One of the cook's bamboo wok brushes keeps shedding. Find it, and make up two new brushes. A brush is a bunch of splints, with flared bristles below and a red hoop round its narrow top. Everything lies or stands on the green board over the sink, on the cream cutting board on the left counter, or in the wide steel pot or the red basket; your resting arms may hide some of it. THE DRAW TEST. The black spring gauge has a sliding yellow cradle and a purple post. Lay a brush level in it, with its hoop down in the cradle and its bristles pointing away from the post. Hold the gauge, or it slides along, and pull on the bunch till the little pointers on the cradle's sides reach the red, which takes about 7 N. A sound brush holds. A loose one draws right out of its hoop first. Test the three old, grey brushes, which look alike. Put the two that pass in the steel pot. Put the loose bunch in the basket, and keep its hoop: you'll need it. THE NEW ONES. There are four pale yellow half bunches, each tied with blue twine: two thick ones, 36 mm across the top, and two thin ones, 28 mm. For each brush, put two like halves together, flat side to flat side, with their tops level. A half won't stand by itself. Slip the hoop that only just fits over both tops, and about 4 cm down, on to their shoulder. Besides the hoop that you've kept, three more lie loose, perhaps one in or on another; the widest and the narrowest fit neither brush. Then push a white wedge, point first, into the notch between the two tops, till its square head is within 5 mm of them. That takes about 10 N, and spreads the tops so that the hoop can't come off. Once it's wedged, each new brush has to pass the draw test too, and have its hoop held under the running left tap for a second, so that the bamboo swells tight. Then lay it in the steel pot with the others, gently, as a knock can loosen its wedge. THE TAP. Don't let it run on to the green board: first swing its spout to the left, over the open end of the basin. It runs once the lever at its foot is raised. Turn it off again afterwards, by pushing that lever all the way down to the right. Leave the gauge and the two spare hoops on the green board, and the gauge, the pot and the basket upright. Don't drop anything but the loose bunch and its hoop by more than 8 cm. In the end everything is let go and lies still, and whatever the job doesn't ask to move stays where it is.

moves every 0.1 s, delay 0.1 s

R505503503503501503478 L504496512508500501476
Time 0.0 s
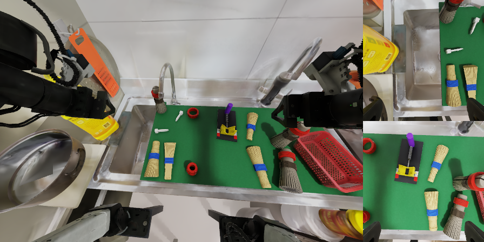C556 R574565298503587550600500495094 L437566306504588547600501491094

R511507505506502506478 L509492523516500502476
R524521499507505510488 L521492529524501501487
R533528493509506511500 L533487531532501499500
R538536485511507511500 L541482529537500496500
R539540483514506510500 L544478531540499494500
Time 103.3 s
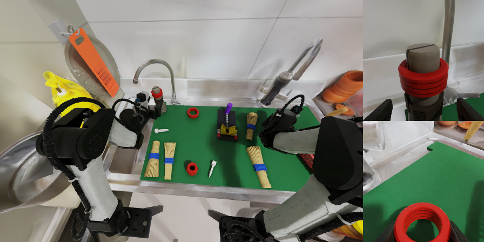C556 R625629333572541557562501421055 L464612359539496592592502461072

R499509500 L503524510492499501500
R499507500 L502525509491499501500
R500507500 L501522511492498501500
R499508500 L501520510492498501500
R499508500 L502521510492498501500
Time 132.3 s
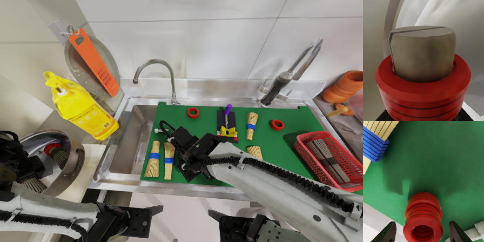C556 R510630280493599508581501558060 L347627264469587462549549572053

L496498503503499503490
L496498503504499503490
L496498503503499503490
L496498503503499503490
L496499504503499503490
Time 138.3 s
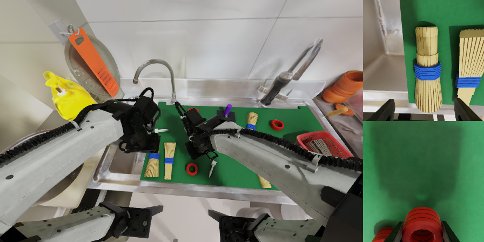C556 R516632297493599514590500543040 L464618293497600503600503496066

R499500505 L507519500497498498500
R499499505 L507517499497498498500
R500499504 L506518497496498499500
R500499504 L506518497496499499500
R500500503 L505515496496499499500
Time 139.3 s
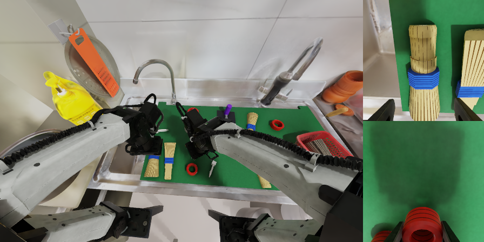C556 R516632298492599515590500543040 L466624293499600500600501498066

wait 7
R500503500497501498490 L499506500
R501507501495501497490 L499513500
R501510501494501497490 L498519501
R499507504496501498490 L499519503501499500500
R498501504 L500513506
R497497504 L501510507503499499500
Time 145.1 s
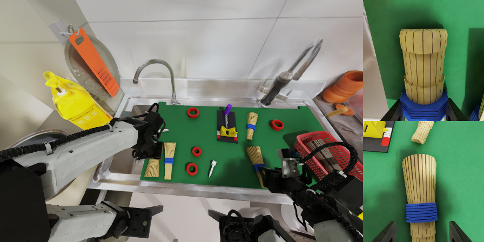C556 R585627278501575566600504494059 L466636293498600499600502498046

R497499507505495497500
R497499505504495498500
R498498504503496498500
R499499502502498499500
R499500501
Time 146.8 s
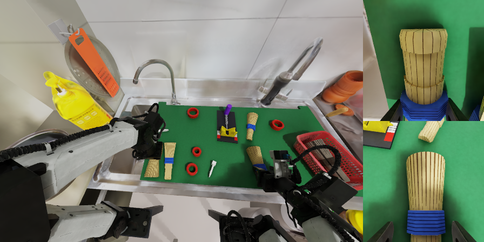C556 R584633280499572569600501500066 L466636292498600499600502498046

R503508503
R503508502
R504508502
R504507502
R504504501
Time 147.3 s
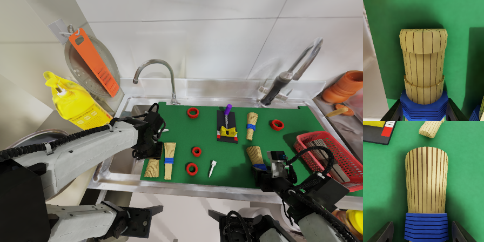C556 R583636281498572570600501501066 L466636292498600499600502498046

R504501501
R504501500
R503501499
R503502499498502501500
R503502499
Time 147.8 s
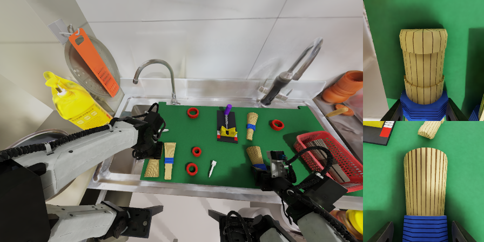C556 R584636281499571570600501501066 L466636292498600499600502498046

R503502499
R503499500
R503498500
R503498500
R503499500
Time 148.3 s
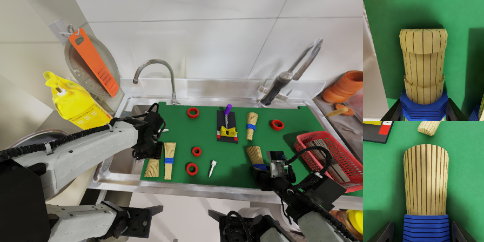C556 R584637281498572569600502500066 L466636292498600499600502498046

R503498500
R503498500
R502498500
hold
R499498501
hold
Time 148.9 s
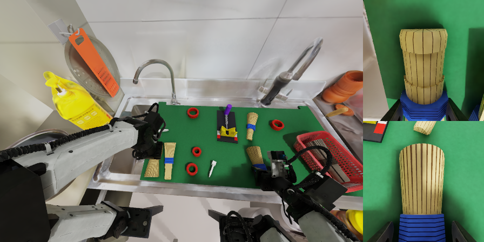C556 R585637281500573569600501499066 L466636292498600499600502498046

hold
hold
hold
R499499501501500500460
R499499501501500500460
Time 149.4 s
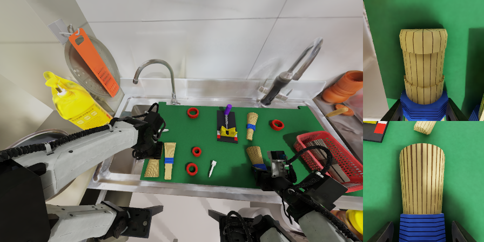C556 R585637281500573568600501499066 L466636292498600499600502498046

R499499501501500500460
R499499501501500500460
R499500501501500500460
R499500500501500500460
hold
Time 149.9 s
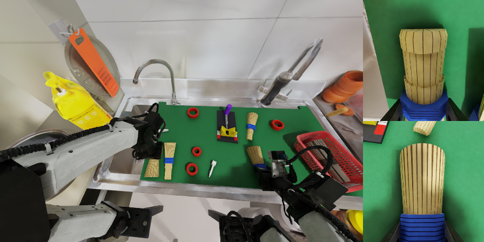C556 R585637281500573569600501499046 L466636292498600499600502498046

hold
R498501500
R498502500
R498502500
R499502500
R499502500
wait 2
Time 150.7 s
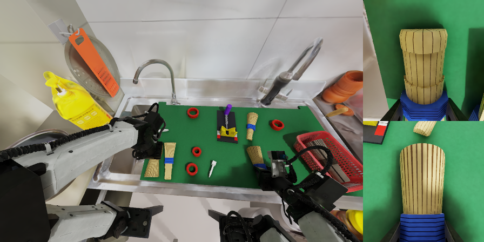C556 R585637281500572569600501499046 L466636292498600499600502498046

hold
hold
R500490500 L500485494497500500490
R500480500 L500470487494500499490
R498467501498501503490 L515457507504501488490
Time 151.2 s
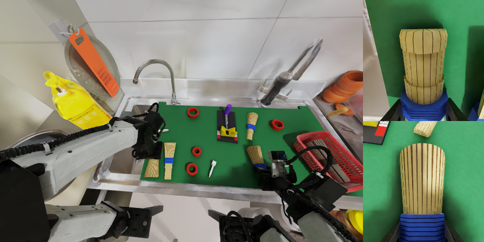C556 R584636281500572569600501499046 L466634292498600499600502498046

R497455504497501505490 L530452526513502476490
R483454507491504516490 L540451536520506467490
R469459507484507527490 L544450541524510461490
R456463505475511535490 L546447544530515459490
R453466501467516538490 L548441549536519458490
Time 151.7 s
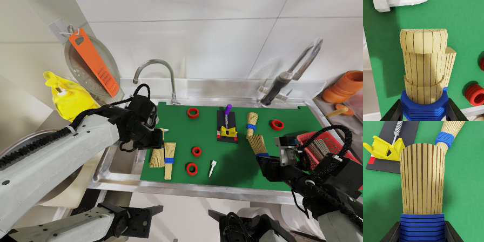C556 R581620287493571570600509502046 L473618299523597512597477496046

R451469498461520538490 L546440550541522461490
R450469496457523536490 L543442548545524463490
R450468499456525533490 L537453541546525467490
R451468502455526531490 L533458536548525470490
R453472508455528529490 L529461531549525474490
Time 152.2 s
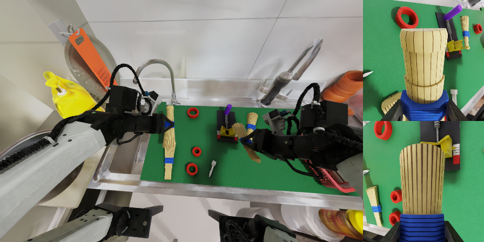C556 R558603296462583540583550476046 L486600314568563538573444461046

R453474513455528529490 L527462528550525477490
R454479521454528526490 L524468526550525481490
R455483528453528523490 L521474523549525483490
R456493535452528520490 L519480519550524486490
R458501539451528517490 L517485515550524488490
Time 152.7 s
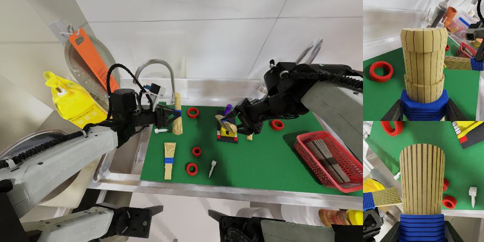C556 R541595308444581517557552436046 L494594324587528539548453426046

R460514543453527514490 L515496508549522490490
R461525545455526511490 L513504504548521492490
R465532536462522508490 L515516503541515494490
R469535528469518506490 L517524503534510495490
R478530508474514503490 L518526501524506497490
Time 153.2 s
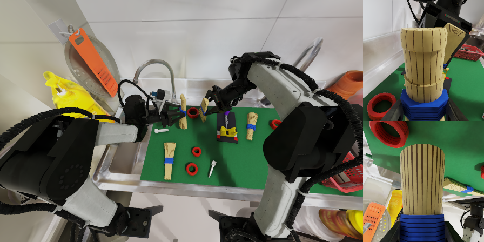C556 R522604332432573497525519405046 L500602332597504524524483404046

R484525499479510500490 L518527499515505498490
R492515495485507500490 L514514497512503498490
R497511494489504500490 L507504499512502498490
R500510494491503500490 L503498499511501498490
R502511493491502499490 L502498500510500499490
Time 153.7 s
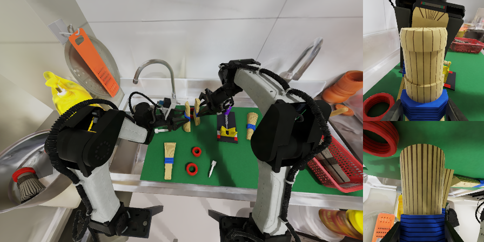C556 R516609334430571493516506401046 L505611332598502519520489403046

R502511492491501499490 L502500499509500499490
R502510492492501499490 L501501499508500499490
R502509492492500499490 L501501499508500499490
R502506492493500499490 L501500499506500499490
R502503493495500499490 L501497498505500499490
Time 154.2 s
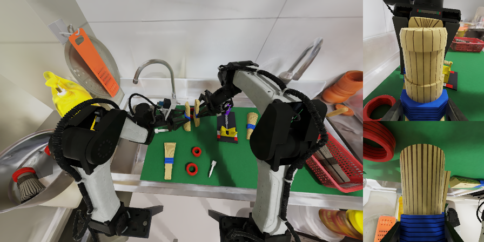C556 R516611333430571491514502401046 L505611332598500519519494402046

R501499496 L501496498504500499490
R501497499
R501497500
R501497501 L500503499
R501497502 L499504499
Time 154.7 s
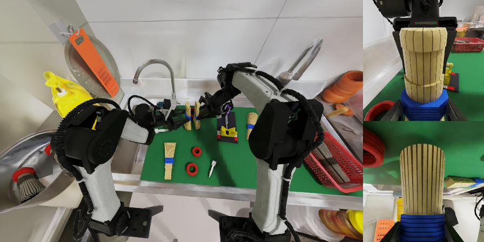C556 R517612332430571488514497401046 L505610332598498519519499402046

R501497502 L500504499
R501497502 L500503499
R501497502 L499503499
R501497502 L499503499
R501498501 L500502499
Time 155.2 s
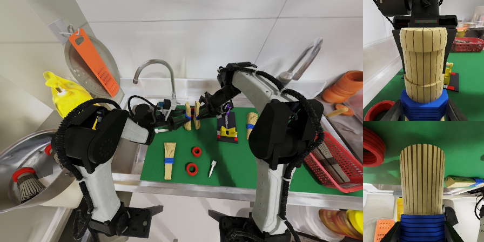C556 R517612332430571488514498401046 L505610332598498519519499402046

L500502499
L500502499
hold
hold
hold
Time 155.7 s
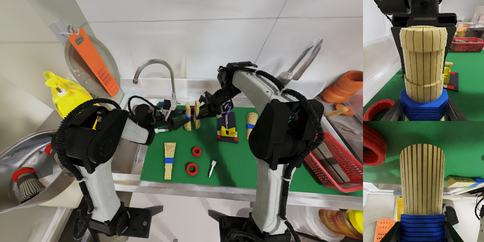C556 R516612332430571488514498401046 L505610332598498519519499402046

hold
R499502499500499501490 L501503500
R497505498 L503505501500500501490
R496507498499499502490 L504508501
R495510498 L505509502501499502490
R495509498 L504507503
R494511498499498503490 L503506504
R492510499500498503490 L503507506
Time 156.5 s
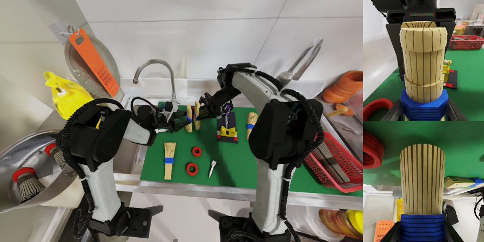C556 R517613331430571487514496401046 L507613331598499518518499402046

R492510499500498503490 L502507506
R491512499500498504490 L503507506500498501490
R490513499500497504490 L504505507501497502490
R490512499500497504490 L503503507502497501490
R490510499500497504490 L502502507501497501490
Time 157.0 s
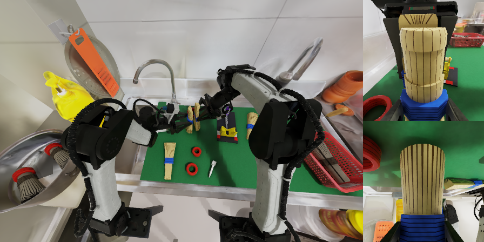C556 R516614331430570487515496401046 L508616330598501518518499402046

R490510499500498504490 L501501507
R491510499500498504490 L500499507
R491510499500498503490 L500499507
R491508500500498503490 L500499506
R493507500500498503490 L500499506
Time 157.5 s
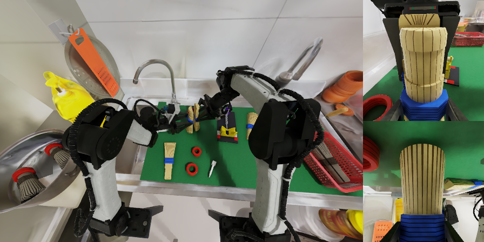C556 R516615331429570487516497401046 L508616331598501519519499402046

R495507500 L500498505
R499507500 L501497504
R500505500 L501497503
L500498502
hold
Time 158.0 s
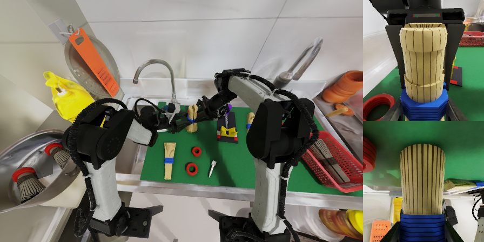C556 R514617331428568485517497402046 L508616332598502520521499402046

hold
hold
R500500500 L501501499
R500501500 L501502499
hold
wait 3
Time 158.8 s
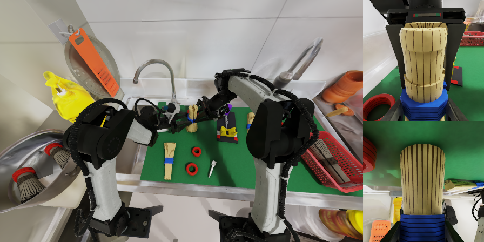C556 R514617331428568485517497402046 L508616332598502520520499402046

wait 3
R500501500499500500540 L500499500501501500517
R500501500499500500540 L500499500501501500517
R500501500499500500533 L500499500501501500516
hold
hold
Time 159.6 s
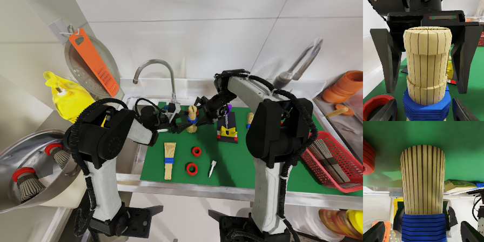C556 R514618331428568485517497402085 L508616333598501520520499402062

R500498500
R500498500
R500498500
R500498500
R512493499501500498500
R525489498503499497500
R543485500513497491500 L504501500499500500500
R558482504522496485500 L509501500
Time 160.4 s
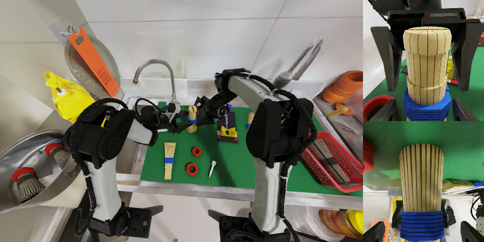C556 R515617331428568485519497402085 L508616333598501520520500402062

R573478494531495475500 L508501500
R579470484537493467500 L506501500
R585470480541491460500 L502501501
R591475485543491455500 L500501502498498500500
R599487492540492450500 L500501502498498500500
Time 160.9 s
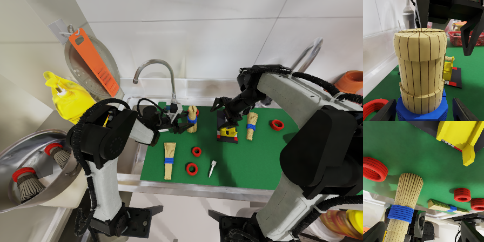C556 R540611323450586504527520406085 L510616332598501518518500402062

R604494499538494448500 L500501502
R608494511536495445500 L500501502
R612490519535495444500
R612486530532497442500
R612482537531499442500
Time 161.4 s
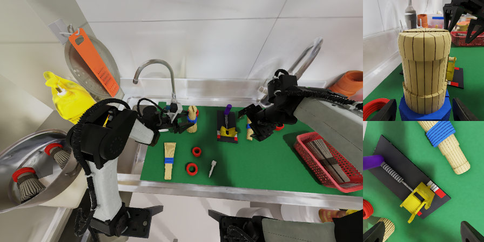C556 R569614317491595530546531417085 L510616332598501520520500402062

R607480541528502443500
R603477542526504445500
R597476538523507447500
R592482532520510450500
R578489520517511457500
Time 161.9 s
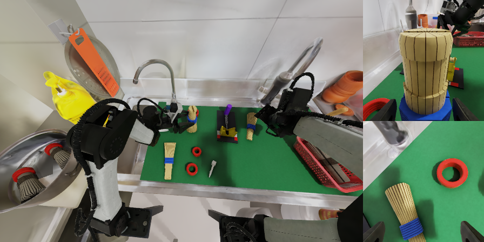C556 R602618327538577552564519425085 L510616333598501520520500402062

R567490513515511463500
R548498506511508474500
R533506502506506483500
R523497499506505488500
R519488498507506490500
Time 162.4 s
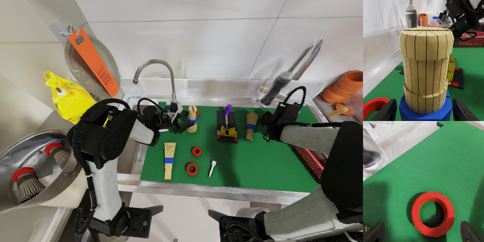C556 R619631332559561553566502425085 L510616333598502520520499402062

R518479498508506490500
R518478498508506490500
R517480497507506491500
R517481496507507492500
R515482497506506493500
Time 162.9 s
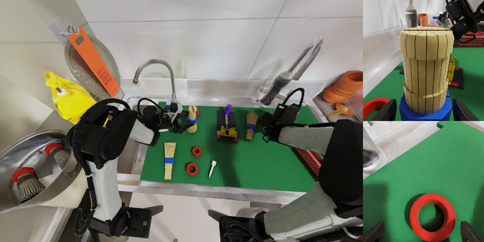C556 R621631332561558553565501424085 L510617333598502520520499402062

R511483500506504494500
R507484502506502495500
R503487503505501497500
R502490503503500498500
R501492502
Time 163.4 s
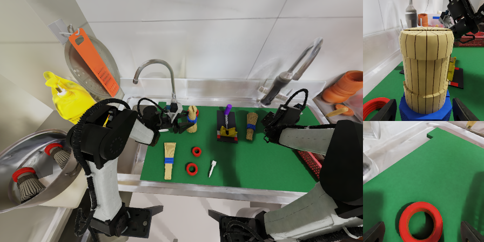C556 R624629331567553552562500421085 L510617333598502520520499402062

R500494502
R499495501
R499495501
R499495501
R499497501
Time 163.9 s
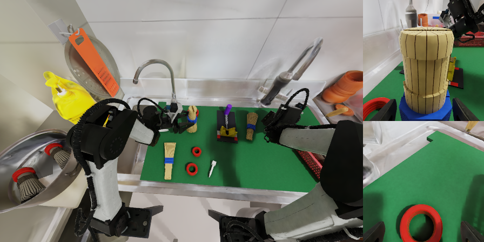C556 R624627331567552553562500421085 L510617333598502520520499402062

hold
hold
hold
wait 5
R501508502501500501489 L500500500500500500460
R502513503501500501489 L500500500500500500460
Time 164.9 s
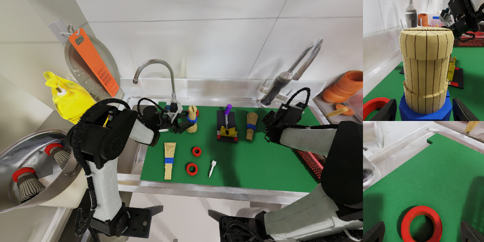C556 R624626332567551553562501421085 L510617333598502520520499402062

R502514503501500501494 L500500500500500500460
R502518503 L500500500500500500460
R503523503 L500500500500500500460
R503526502
R502526502
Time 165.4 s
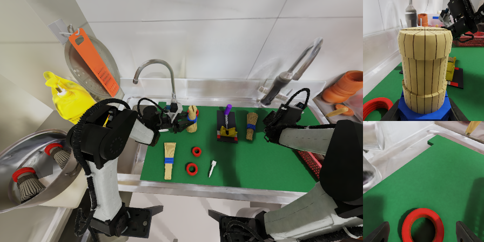C556 R625627332568550554562501421075 L510617333598502520520499402047

R502521502
R502521502
R502522502
R502524502
R501522501
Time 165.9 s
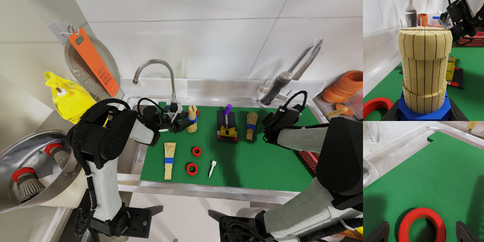C556 R625630333568550554561501421075 L510617333598502520520499402047

R501518501
R500515501
R500516501
R500516501
R500516500
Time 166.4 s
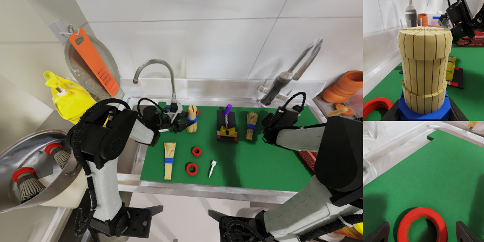C556 R625631333568550554561502421075 L510617333598502520520499402047

R500514500
R500508500
R500502500
hold
hold
